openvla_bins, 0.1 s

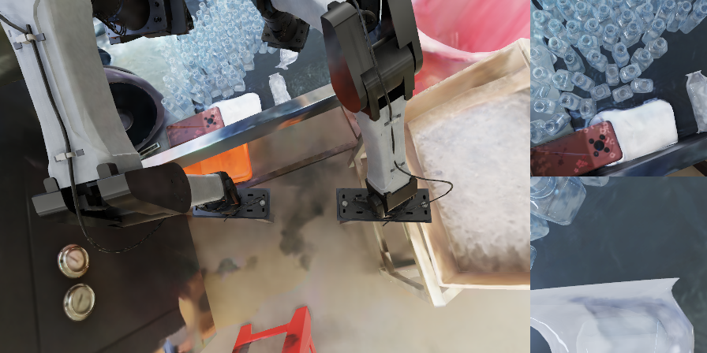R 70 -342 661, 29 -9 95, 92 31 -25, 37. L -177 -267 452, 18 -27 95, 98 -3 -19, 92. Camera 669, -17 -22 -96

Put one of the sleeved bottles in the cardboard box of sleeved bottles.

128 128 128 128 128 128 69 128 128 128 128 128 128 255
